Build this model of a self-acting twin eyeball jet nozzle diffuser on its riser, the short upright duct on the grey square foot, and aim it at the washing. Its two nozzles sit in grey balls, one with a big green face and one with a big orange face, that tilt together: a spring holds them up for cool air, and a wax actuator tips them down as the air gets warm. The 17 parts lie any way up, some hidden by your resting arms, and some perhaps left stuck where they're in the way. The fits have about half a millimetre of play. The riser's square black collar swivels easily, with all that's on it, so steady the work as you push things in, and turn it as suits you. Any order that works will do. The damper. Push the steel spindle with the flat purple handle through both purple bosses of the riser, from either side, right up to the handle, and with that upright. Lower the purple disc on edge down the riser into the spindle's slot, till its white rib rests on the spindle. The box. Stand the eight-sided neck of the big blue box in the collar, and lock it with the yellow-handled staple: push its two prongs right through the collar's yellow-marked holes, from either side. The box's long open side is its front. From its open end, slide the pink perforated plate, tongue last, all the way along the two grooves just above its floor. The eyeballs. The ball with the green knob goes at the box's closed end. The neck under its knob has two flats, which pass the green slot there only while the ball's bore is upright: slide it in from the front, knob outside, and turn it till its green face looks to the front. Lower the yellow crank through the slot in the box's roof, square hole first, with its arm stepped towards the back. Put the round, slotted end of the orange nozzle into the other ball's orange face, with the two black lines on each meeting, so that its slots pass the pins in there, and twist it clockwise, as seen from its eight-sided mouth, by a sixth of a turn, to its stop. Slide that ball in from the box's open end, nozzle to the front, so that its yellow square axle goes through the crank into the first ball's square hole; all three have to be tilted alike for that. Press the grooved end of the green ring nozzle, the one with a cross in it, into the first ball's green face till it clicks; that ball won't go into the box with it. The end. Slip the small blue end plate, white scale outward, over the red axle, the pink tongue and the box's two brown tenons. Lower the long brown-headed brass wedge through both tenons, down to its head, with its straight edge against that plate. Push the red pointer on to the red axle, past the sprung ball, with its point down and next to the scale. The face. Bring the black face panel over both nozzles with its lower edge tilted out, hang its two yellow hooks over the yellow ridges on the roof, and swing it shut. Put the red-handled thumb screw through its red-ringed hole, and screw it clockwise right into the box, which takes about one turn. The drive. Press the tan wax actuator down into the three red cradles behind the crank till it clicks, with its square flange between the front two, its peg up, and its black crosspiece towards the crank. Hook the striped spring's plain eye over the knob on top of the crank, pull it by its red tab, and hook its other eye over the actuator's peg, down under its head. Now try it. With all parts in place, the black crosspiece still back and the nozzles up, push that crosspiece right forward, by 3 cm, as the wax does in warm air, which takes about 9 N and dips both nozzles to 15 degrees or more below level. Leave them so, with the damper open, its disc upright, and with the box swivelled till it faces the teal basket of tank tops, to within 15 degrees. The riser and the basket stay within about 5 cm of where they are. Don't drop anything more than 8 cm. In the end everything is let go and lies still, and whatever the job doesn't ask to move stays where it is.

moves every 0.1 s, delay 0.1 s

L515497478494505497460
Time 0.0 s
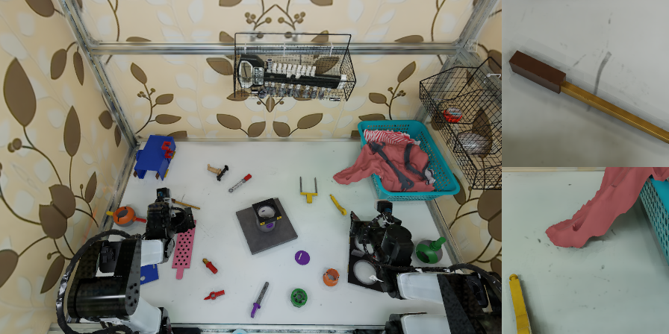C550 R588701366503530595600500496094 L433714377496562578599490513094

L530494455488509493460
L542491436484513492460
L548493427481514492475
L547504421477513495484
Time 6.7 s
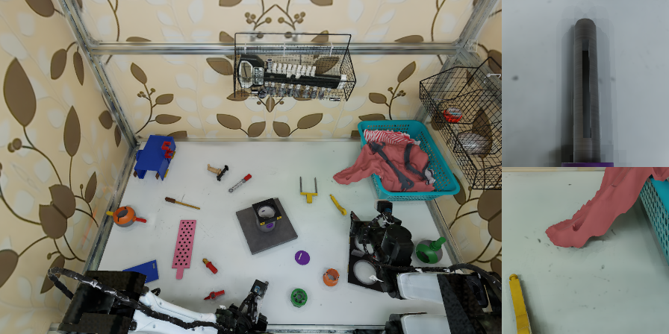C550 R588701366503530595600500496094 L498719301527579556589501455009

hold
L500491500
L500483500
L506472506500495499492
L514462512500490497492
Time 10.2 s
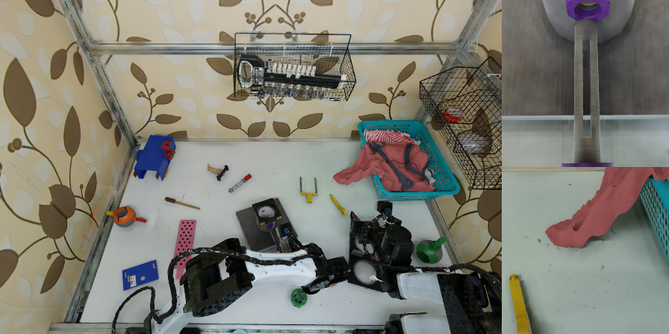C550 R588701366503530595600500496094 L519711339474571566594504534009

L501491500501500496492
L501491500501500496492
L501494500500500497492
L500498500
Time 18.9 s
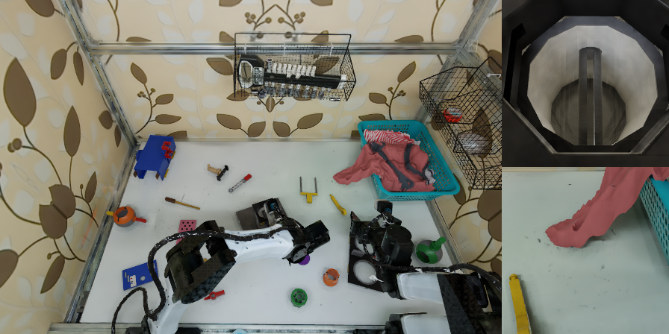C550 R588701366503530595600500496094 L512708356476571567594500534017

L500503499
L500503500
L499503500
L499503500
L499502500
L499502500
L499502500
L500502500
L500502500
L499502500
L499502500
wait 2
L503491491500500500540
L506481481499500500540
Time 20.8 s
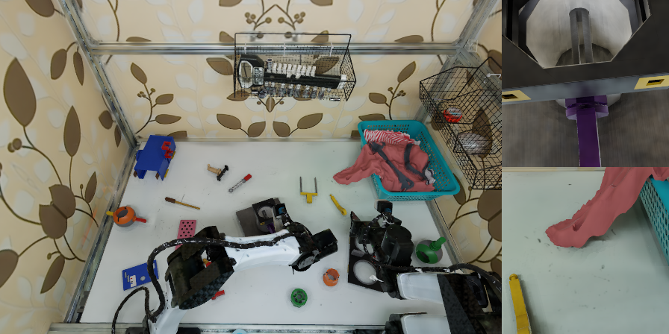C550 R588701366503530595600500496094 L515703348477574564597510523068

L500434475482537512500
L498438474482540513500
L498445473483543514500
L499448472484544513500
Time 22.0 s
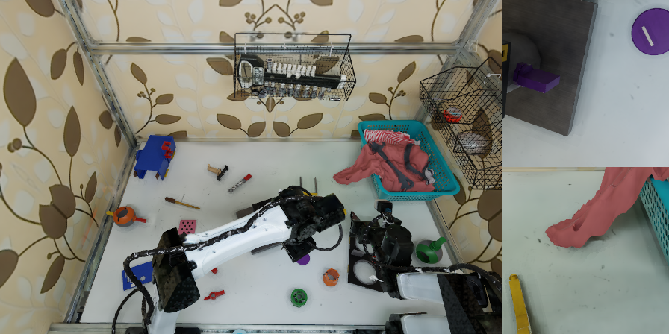C550 R588701366503530595600500496094 L522682336498595531546529416068

L530527503483545505500
L530526503483545503500
L528524502484542501500
L526523501484539499500
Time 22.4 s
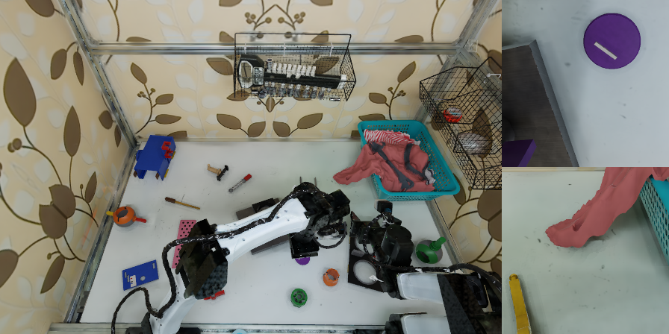C550 R588701366503530595600500496094 L530694338496599516505516401069

L520514499487531498500
L515507498490524496500
L509498497493515496500
L506493497495508496500
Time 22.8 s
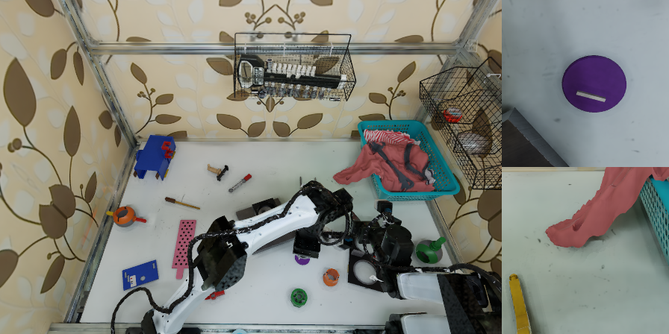C550 R588701366503530595600500496094 L535702339497600505476504403069

L506492499496504496500
L505494499497502496500
L504495499497501496500
L504496499497500496500
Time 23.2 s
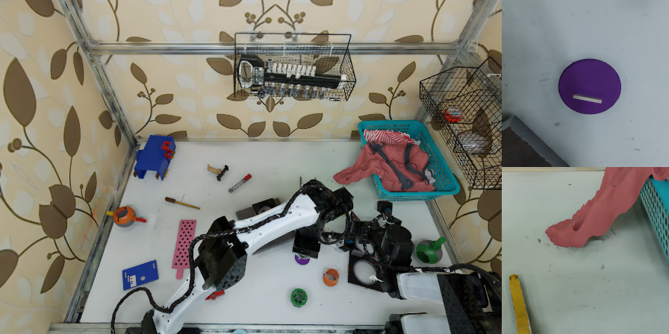C550 R588701366503530595600500496094 L535701339498600504471503404069

L504496500498500497500
L504496500499500497500
L503496500
L502498499
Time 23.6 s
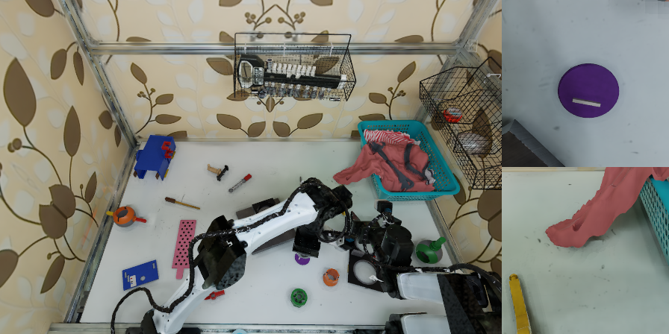C550 R588701366503530595600500496094 L536701339500600502471502404069

hold
hold
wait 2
L501517500
L501535500500501500500
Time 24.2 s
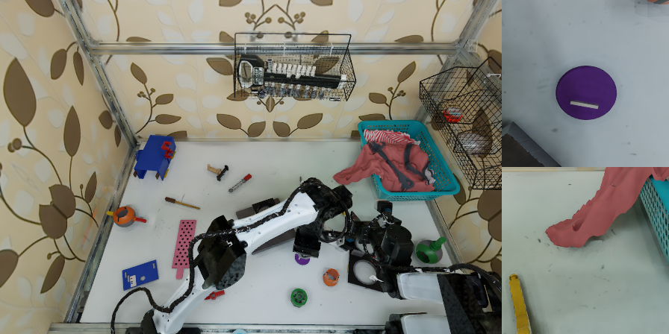C550 R588701366503530595600500496094 L536701338501600501471501404069

L501547500500502500500
L505545502501502498500
L509536504502502496500
L509532505502502496500
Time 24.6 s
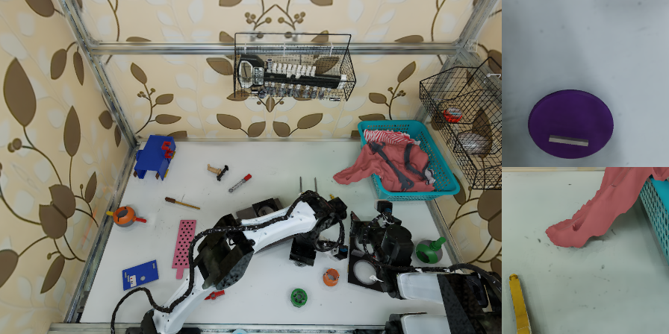C550 R588701366503530595600500496094 L534715337497600499470498405069

L507526503501501497500
L504523502
L501518501
L499515499
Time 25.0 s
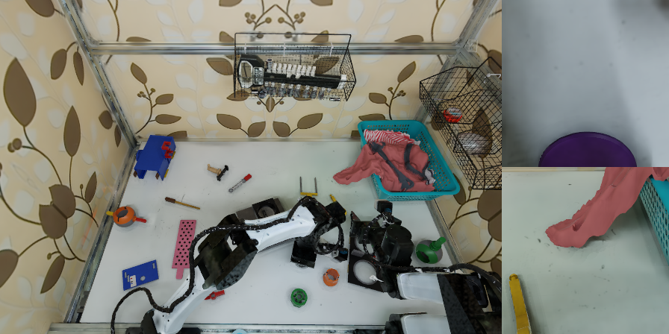C550 R588701366503530595600500496094 L537720339502600501469502405069

L497513499
L496512498
L496512498
L495512498499500503500
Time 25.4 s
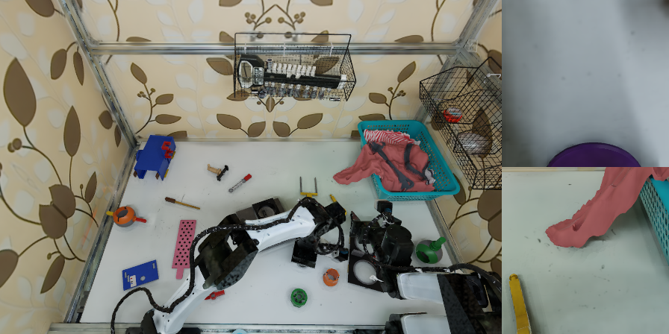C550 R588701366503530595600500496094 L537721339503600501469502405069

L495510498
L497506499
L499502500
hold
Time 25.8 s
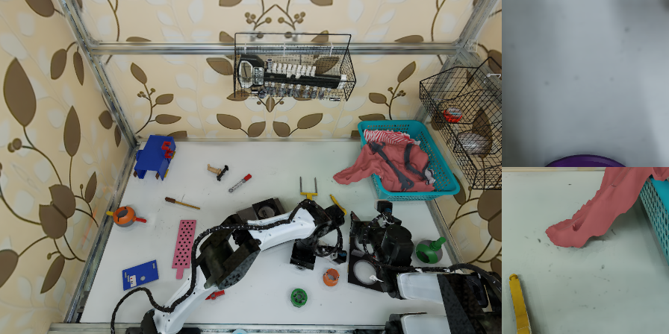C550 R588701366503530595600500496094 L536723338501600500469501405069

L500501500500500500460
L500501500500500500460
L499501499500500501460
L498500499500500501460
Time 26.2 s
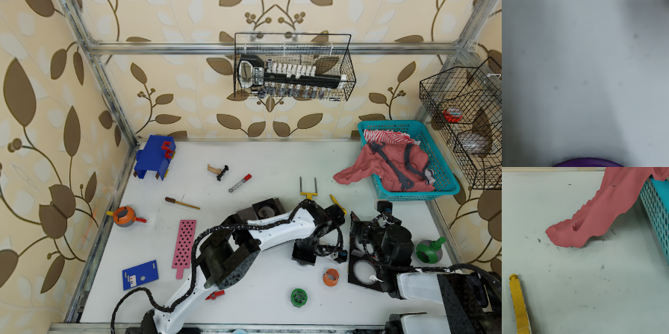C550 R588701366503530595600500496094 L537723339502600501469502405046

L498500499500500501460
L498501499500500501460
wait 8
L499493500
L500485502500500499490
L500471503501497498490
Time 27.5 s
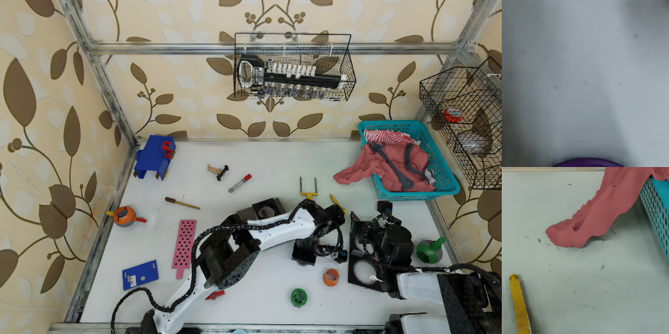C550 R588701366503530595600500496094 L537723339501600501469501405046

L501456505501494496490
L504446512501481490490
L506439519502469484490
L506435523501460479490
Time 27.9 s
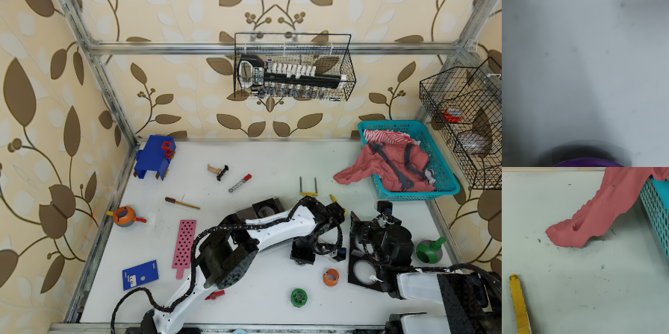C550 R588701366503530595600500496094 L535719339499600499476499403046

L507434524500456477490
L509437522498455476490
L511441521497455475490
L511443521496455474490
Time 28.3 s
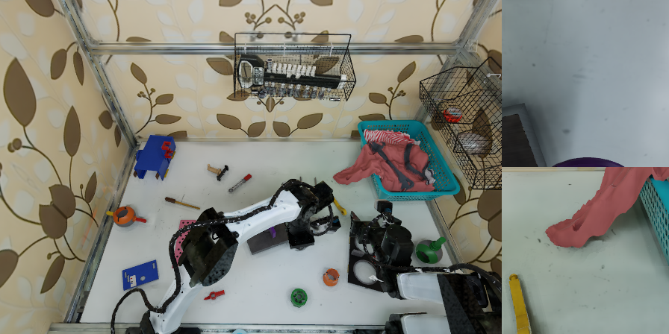C550 R588701366503530595600500496094 L532706345511599501517499402046

L511441522495455473490
L512438524494455472490
L513435525494456471490
L512435525493457471490
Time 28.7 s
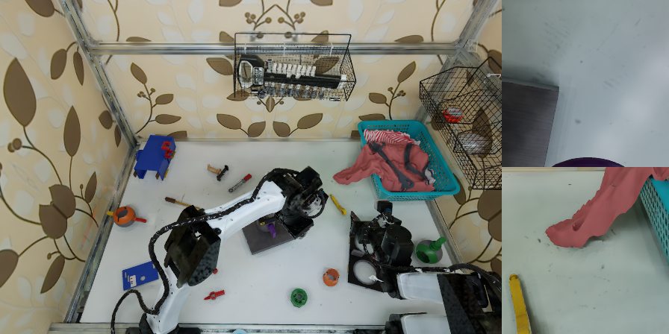C550 R588701366503530595600500496094 L531696351527596504561486422046

L511434525492457470490
L510433525490458470490
L510431526490459469490
L509430526489460468490
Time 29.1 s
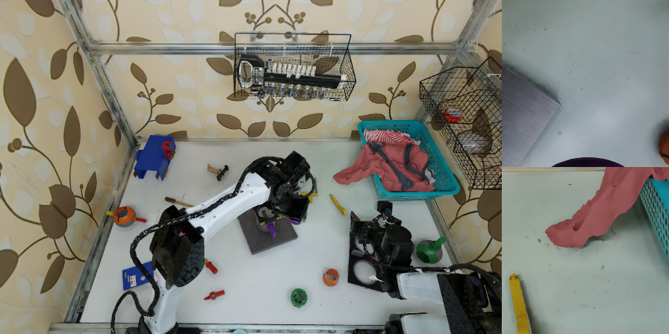C550 R588701366503530595600500496094 L531687357540591508582468452046

L509428525488461467490
L508426525487462467490
L507425526486463466490
L507423526485464465490
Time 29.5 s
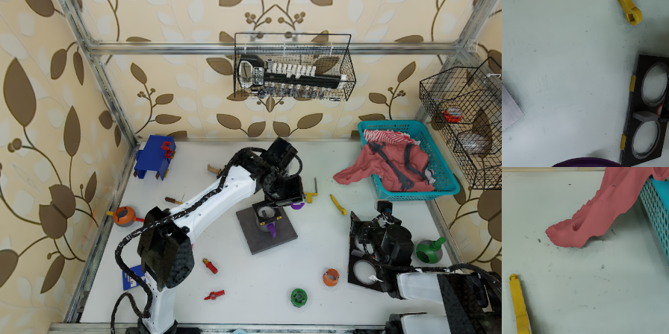C550 R588701366503530595600500496094 L530677363554583514584447494046

L506420526485465464490
L505415526485467463490
L505412526485468462490
L505413524486472464490
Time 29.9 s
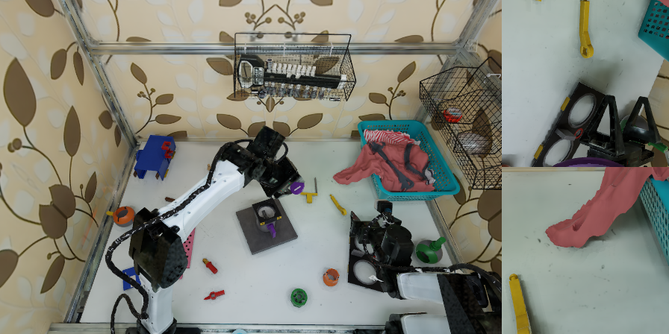C550 R588701366503530595600500496094 L529667371565574520565433536046

L505412522488475465490
L504419517493482470490
L503428512498487474490
L503437506503493480490
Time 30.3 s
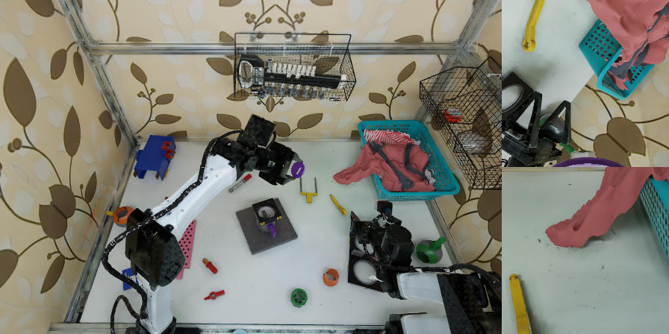C550 R588701366503530595600500496094 L529658377573563525537432563046

L503442503506496484490
L502446501509499487490
L501447501510500488490
L501447500511500488490
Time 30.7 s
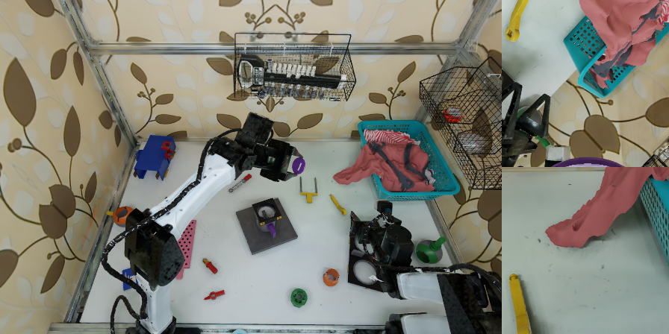C550 R588701366503530595600500496094 L530656378575561526530434569046

L501447501511500489490
L500451501511500490490
L500464501509501493490
L500485501504501496490
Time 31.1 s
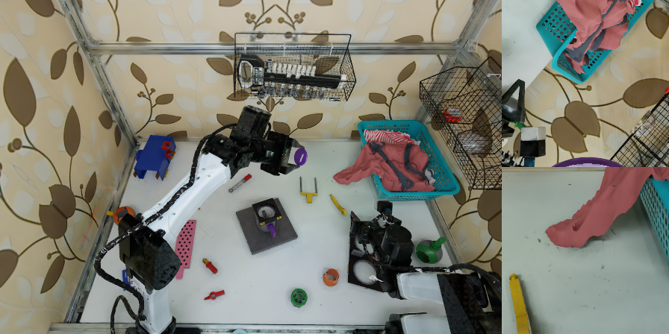C550 R588701366503530595600500496094 L530644378579552531524426563046

L501502502
L502510502
L502511502
L502511502
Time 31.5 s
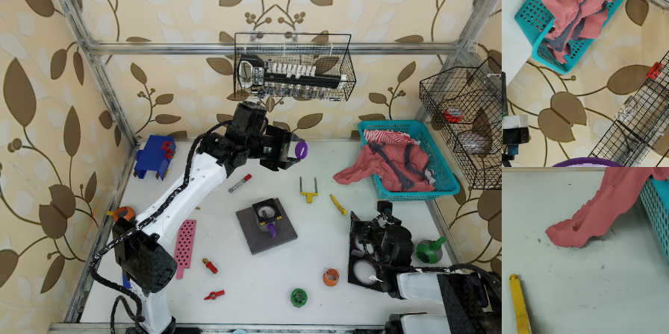C550 R588701366503530595600500496094 L530640378581548532522423560046

L502511502
L502511502
L501510502
L501508501
L500505500
L500503499
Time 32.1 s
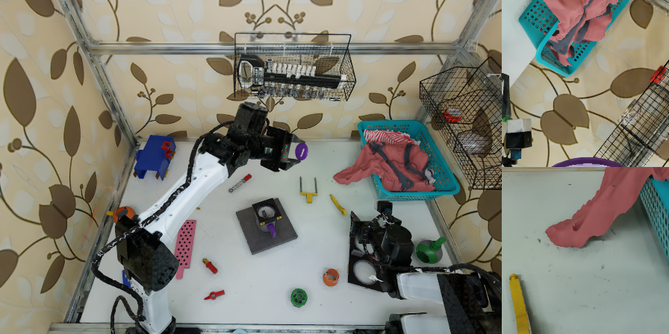C550 R588701366503530595600500496094 L530642378581549532522424561046

L500502499
L500502499
L500502499
L500502499
L500502499
L500502499
R485479497502497504460 L500502499
R469459493504494509460
R457440491507492513460
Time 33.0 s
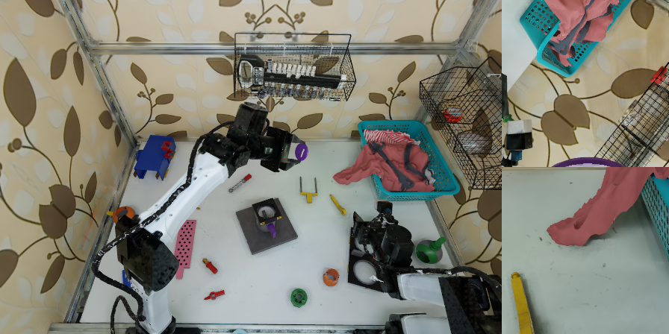C550 R586698365501529596600502498065 L530642378581550531522424561046

R455438491505492515474
R459452489498493516483
R460460488494493516500
R461458488494493516500
